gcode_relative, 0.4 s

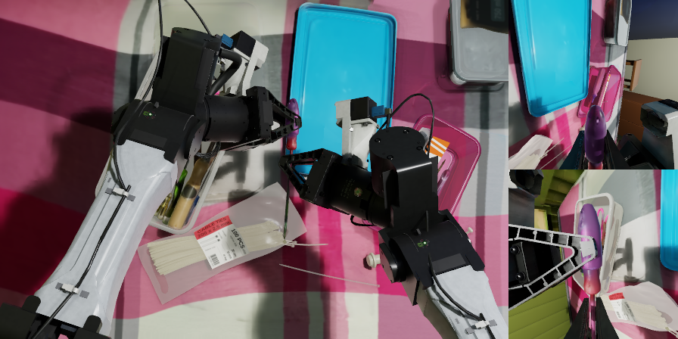R 342 -17 158, 39 73 -56, -9 -58 -81, 9. L 398 -17 158, 11 -81 -58, 2 -58 82, 19. Camera 227 27 861, 15 0 -99, 2 -100 0

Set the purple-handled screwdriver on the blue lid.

T1 G91 G1 X1.2 Y0.2 Z1.0 A0.0 B0.0 C0.0 S0.0
T2 G91 G1 X-0.3 Y-0.3 Z0.9 A-0.2 B-0.1 C-0.1 S5.8
